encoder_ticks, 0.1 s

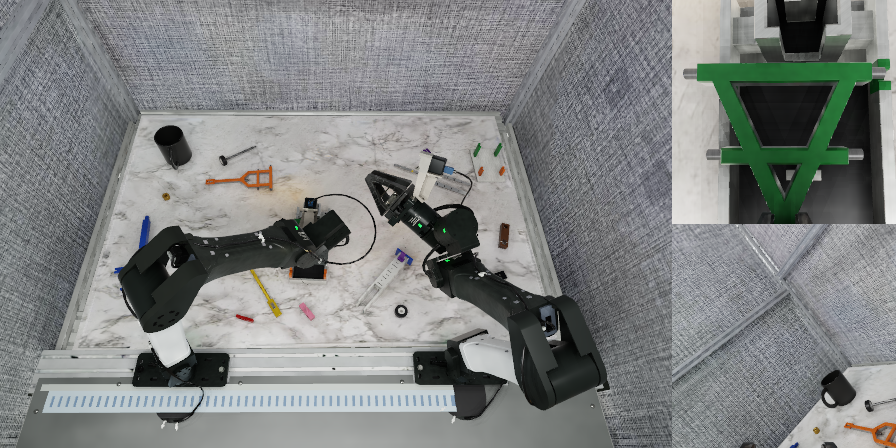R joints 20 71 25 64 -30 49, 305 -103 295, 61 75 26, 70 -35 -62, 30. L joints -54 104 65 -34 -26 -46, 279 38 50, 51 3 -86, -7 -99 -8, 10. Camera -144 -15 923, 48 -2 -87, -1 -100 2
2278,2853,2328,2773,1711,2609,30,1432,3233,2793,1656,1756,1529,10

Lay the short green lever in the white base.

2278,2853,2328,2773,1711,2609,29,1429,3238,2799,1662,1755,1517,0
